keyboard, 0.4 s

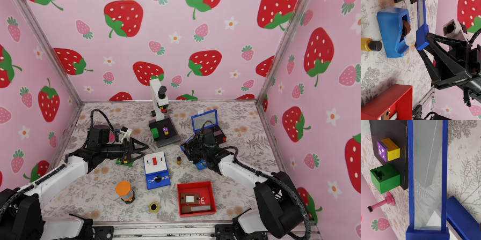R 14 756 467, -58 60 55, 32 79 -52, 26. L -158 695 416, 89 38 24, 38 -92 7, 56. Camera 884, 0 77 64, 100 1 0

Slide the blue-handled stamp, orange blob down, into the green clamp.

R> a28 r21 s33 i8 q6 j11 x10 L> d8 r9 s2 k2 q4 l7
